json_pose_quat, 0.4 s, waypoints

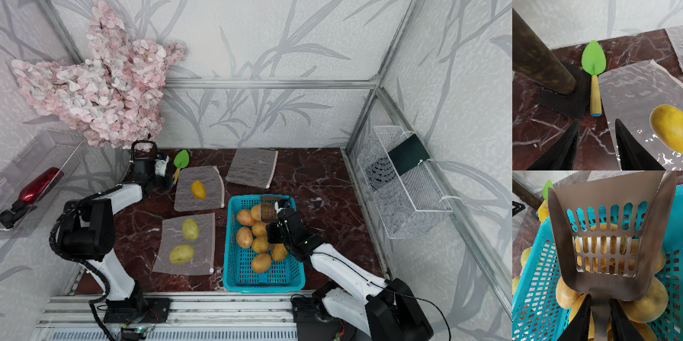R 253 -140 93, 58 40 -71, 18 -91 -37, 23. L 488 302 92, 72 -7 -69, -16 -99 -6, 46. Camera -121 -78 894, 63 -1 -78, 0 -100 1
{"right": {"position": [0.253, -0.140, 0.093], "rotation": [0.209, -0.924, -0.026, -0.318], "gripper": 0.023}, "left": {"position": [0.488, 0.302, 0.092], "rotation": [0.003, 0.915, -0.084, 0.395], "gripper": 0.046}}

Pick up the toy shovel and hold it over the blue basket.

{"right": {"position": [0.254, -0.140, 0.092], "rotation": [0.216, -0.922, -0.025, -0.319], "gripper": 0.012}, "left": {"position": [0.493, 0.306, 0.084], "rotation": [-0.025, 0.914, -0.085, 0.396], "gripper": 0.045}}
